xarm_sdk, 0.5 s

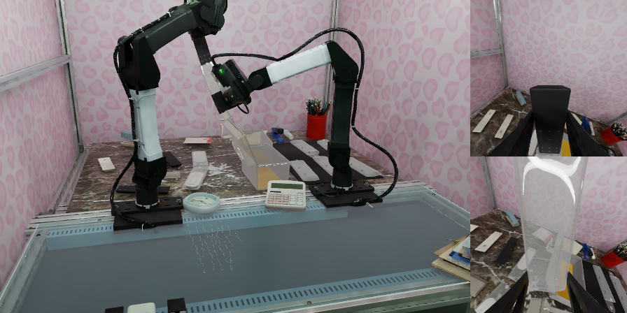R 276 26 258, 94 11 -33, 22 -93 31, 53. L 331 107 501, 97 18 -13, 21 -94 27, 44. Camera -1050 275 520, 92 -20 -32, -21 -98 0
right.set_servo_cartesian([276.1, 25.6, 258.5, 136.2, -63.2, 53.7])
right.set_gripper_position(499)
left.set_servo_cartesian([330.6, 106.8, 500.6, 115.9, -72.8, 75.7])
left.set_gripper_position(414)

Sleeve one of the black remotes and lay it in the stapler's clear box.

right.set_servo_cartesian([274.8, 26.9, 261.8, 136.5, -64.0, 53.4])
right.set_gripper_position(117)
left.set_servo_cartesian([332.2, 106.7, 490.1, 133.6, -69.2, 56.7])
left.set_gripper_position(0)
